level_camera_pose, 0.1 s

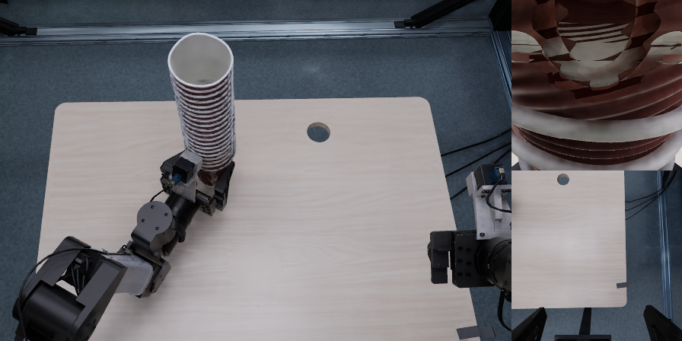R 322 776 291, -2 88 47, 100 -1 5, 95. L -37 993 540, 47 -7 88, 88 -1 -47, 78. Camera 1091, 4 89 46, 100 -4 0
R581694323498588547600499505095 L491748385547493588588499453078

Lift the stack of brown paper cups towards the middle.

L492754386548498588588500452076
